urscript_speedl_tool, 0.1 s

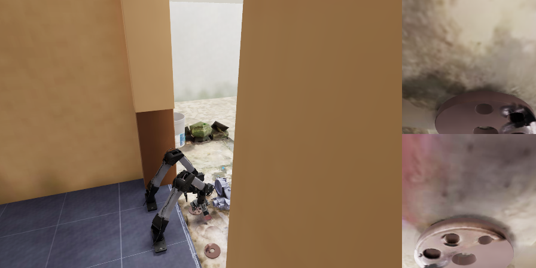R -18 1293 1423, -17 96 21, -87 -5 -49, 92. L -70 1294 1529, 1 96 -28, 97 7 25, 92. Camera 1357, 0 42 91, 100 0 0

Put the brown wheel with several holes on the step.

speedl(in_tool([0.002, -0.003, 0.052, -0.03, -0.01, -0.01]), a=5) # right
rq_move(0) # right
speedl(in_tool([0.007, 0.003, 0.050, -0.05, 0.03, 0.03]), a=5) # left
rq_move(0) # left
